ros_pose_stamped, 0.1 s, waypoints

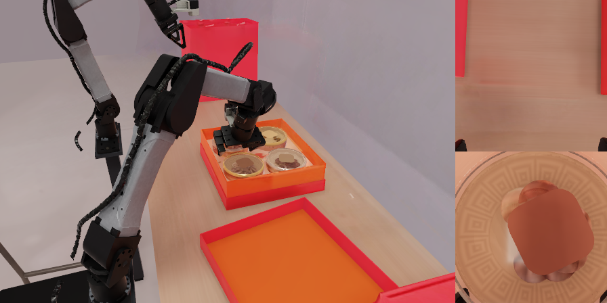R 364 26 72, -1 45 -89, 100 0 -1, 93. L 278 356 313, 46 0 -89, 2 -100 1, 93. Camera 92 -737 586, 26 80 -54, 95 -30 1
right_pose: {position: {x: 0.3642, y: 0.0265, z: 0.0722}, orientation: {x: -0.688, y: -0.688, z: -0.160, w: 0.168}}
right_gripper: {position: 0.0932}
left_pose: {position: {x: 0.2778, y: 0.3561, z: 0.3132}, orientation: {x: 0.971, y: 0.008, z: 0.239, w: 0.002}}
left_gripper: {position: 0.0932}

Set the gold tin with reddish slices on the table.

right_pose: {position: {x: 0.3653, y: 0.0303, z: 0.0668}, orientation: {x: -0.699, y: -0.678, z: -0.156, w: 0.165}}
left_pose: {position: {x: 0.2778, y: 0.3561, z: 0.3133}, orientation: {x: 0.971, y: 0.008, z: 0.239, w: 0.002}}
